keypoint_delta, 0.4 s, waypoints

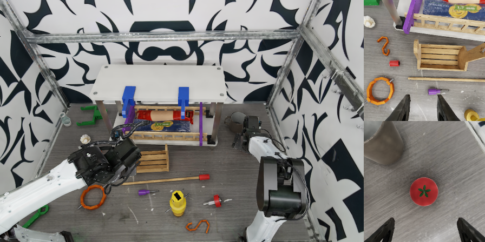R 287 819 520, 23 86 45, 88 1 -47, 84. L -204 672 364, -7 81 59, 99 1 10, 36. Camera 889, 0 77 63, 100 1 0

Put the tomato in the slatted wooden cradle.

R498496507505497506511494498 L441501495508497502499497504
